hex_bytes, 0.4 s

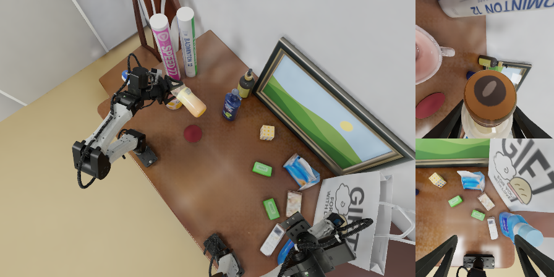R 311 763 -77, 36 88 31, 65 1 -76, 94. L -127 869 472, 81 45 37, 38 -89 26, 65. Camera 1083, 0 96 28, 100 0 0

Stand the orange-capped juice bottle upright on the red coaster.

80080080080080080000065D8E87897A690DDCD6B9
